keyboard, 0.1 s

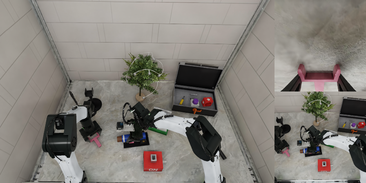R -45 843 393, -60 79 -8, 14 0 -99, 69. L -244 907 410, 8 99 -10, 77 0 63, 62. Camera 922, 1 76 65, 100 -1 0

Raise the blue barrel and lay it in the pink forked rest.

R> a4 f6 s1 L> x17
